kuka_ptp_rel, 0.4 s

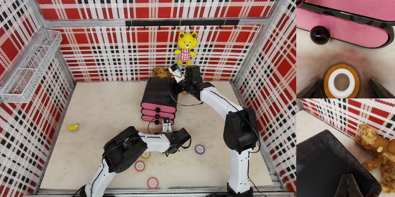R joints 18 120 101 -15 -16 -11, 557 -76 196, 67 50 -55, 61 -80 1, 0. L joints -59 126 78 -18 -40 -55, 336 -37 13, 71 7 -70, 9 -100 0, 77. Camera -124 61 896, 63 -1 -77, -1 -100 0

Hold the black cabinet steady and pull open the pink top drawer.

L: PTP_REL {A1 -0.17, A2 -1.30, A3 0.49, A4 -0.30, A5 -0.76, A6 0.43}
L: GRIP(36.4)
